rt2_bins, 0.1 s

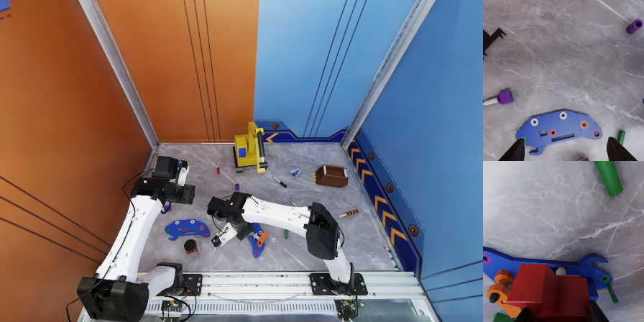R 180 57 90, 14 -7 -99, 81 59 8, 42. L 269 273 213, 46 -8 -89, -15 -99 1, 68. Camera -128 55 874, 65 0 -76, 0 -100 0

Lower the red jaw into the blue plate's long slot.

0 128 128 128 129 128 128 255 128 128 128 128 128 128 72
